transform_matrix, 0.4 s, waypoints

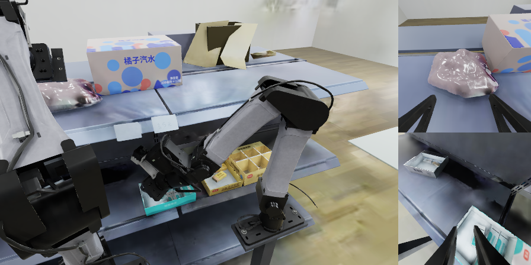R 216 77 88, 65 46 -60, 61 -79 7, 31. L 271 268 433, 85 0 -52, -2 -100 -2, 92. Camera -312 118 583, 79 -32 -52, -37 -93 0
right matrix: 0.445 0.614 0.652 0.216 0.413 -0.787 0.459 0.077 0.795 0.065 -0.604 0.088; gripper: 0.031
left matrix: 0.522 -0.020 0.853 0.271 -0.031 -1.000 -0.004 0.268 0.853 -0.024 -0.522 0.433; gripper: 0.092

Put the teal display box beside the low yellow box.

right matrix: 0.552 0.219 0.804 0.244 0.183 -0.973 0.140 0.088 0.813 0.070 -0.578 0.093; gripper: 0.032
left matrix: 0.521 -0.020 0.853 0.271 -0.030 -1.000 -0.004 0.268 0.853 -0.024 -0.521 0.433
